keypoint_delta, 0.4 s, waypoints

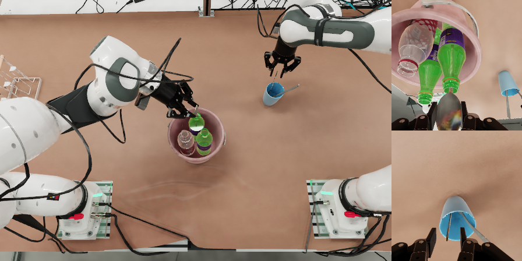R 321 852 532, 0 96 -28, 96 -7 -26, 38. L -20 740 323, 65 74 -18, 27 0 96, 37. Camera 1027, -1 95 32, 100 2 0

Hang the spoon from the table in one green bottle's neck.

R501500500503500499495501502 L502503499491500464510500536
